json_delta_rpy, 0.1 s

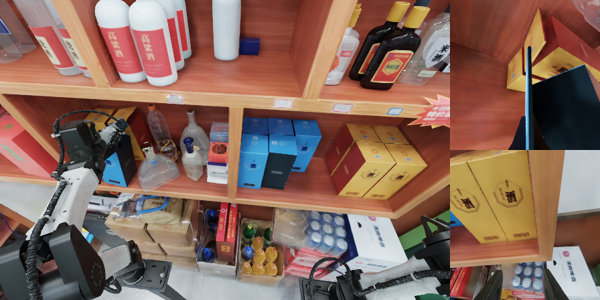R 205 -588 151, 94 5 -33, -1 -99 -16, 42. L 342 489 274, 84 43 -33, -6 -54 -84, 4. Camera -107 12 734, 68 7 -73, 11 -99 0

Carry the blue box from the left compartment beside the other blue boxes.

{"left": {"position": {"x": -0.9, "y": 0.0, "z": 1.9}, "grip": 0.00}}
